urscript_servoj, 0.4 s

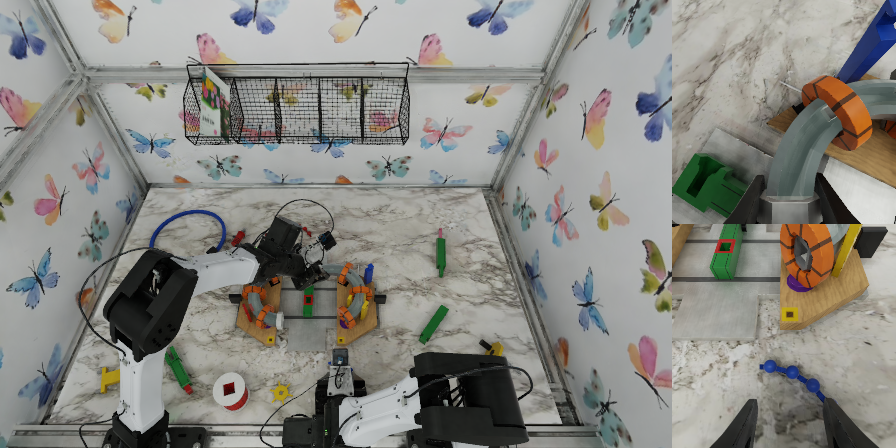R joints 90 98 40 -33 51 89, 129 -70 37, 78 -1 -63, 0 -100 1, 51. L joints -34 117 73 -7 21 23, 387 -20 62, 30 -62 -73, -90 -43 -1, 36. Camera -122 -60 883, 63 0 -78, 0 -100 0
servoj([1.5623, 1.7169, 0.7062, -0.5706, 0.8860, 1.5621]) # right
rq_move(119) # right
servoj([-0.5905, 2.0378, 1.2761, -0.1174, 0.3646, 0.3991]) # left
rq_move(157) # left

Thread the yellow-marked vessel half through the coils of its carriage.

rq_move(116) # right
servoj([-0.5683, 2.0855, 1.3397, -0.1595, 0.4907, 0.5161]) # left
rq_move(165) # left
